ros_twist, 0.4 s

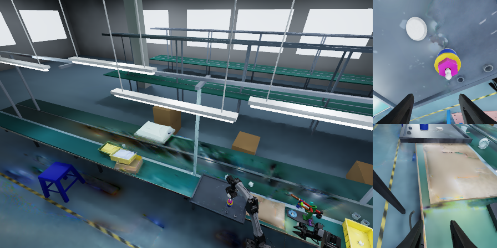R 219 -107 78, 33 81 -49, 94 -30 13, 40. L 338 500 161, 6 10 -99, -70 -70 -12, 66. Camera -861 589 1754, 80 25 -54, 30 -95 0

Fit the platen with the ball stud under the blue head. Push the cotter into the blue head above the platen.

right_twist: {linear: {x: 0.002, y: -0.082, z: -0.008}, angular: {x: 0.13, y: 0.12, z: -0.69}}
right_gripper: {position: 0.040}
left_twist: {linear: {x: 0.046, y: 0.014, z: 0.021}, angular: {x: 0.45, y: -0.23, z: 0.48}}
left_gripper: {position: 0.086}
